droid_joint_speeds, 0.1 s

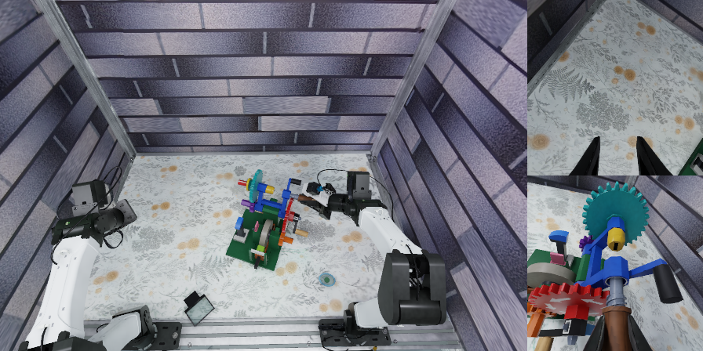R joints -2 83 54 -18 -54 -62, 354 -181 200, 42 80 -43, 90 -31 31, 22. L joints 14 62 61 -50 1 -19, 286 375 229, 61 14 -78, 47 -86 21, 36. Camera -115 -36 903, 63 -1 -78, -2 -100 0

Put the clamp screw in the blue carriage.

[0.07, 0.01, 0.00, 0.07, 0.05, 0.08, 1.00, 0.00, 0.00, 0.00, 0.00, 0.00, 0.00, 0.62]
